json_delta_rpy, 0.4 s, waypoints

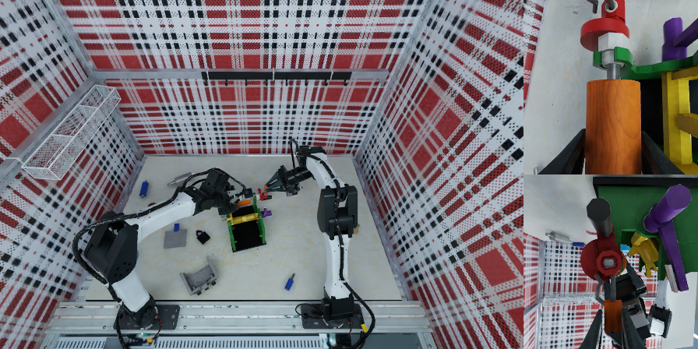R 407 -101 171, -15 88 -45, -98 -20 -7, 16. L 380 28 121, 47 -42 -77, -88 -22 -42, 48. Camera -124 -71 879, 65 0 -76, 0 -100 0

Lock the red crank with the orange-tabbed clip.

{"right": {"position": {"x": 4.7, "y": 1.9, "z": 1.0}, "rotation": {"roll": -1.3, "pitch": -1.1, "yaw": 4.7}, "grip": 0.00}, "left": {"position": {"x": 0.3, "y": 0.1, "z": 0.2}, "rotation": {"roll": -0.1, "pitch": 0.1, "yaw": 0.3}, "grip": 0.03}}
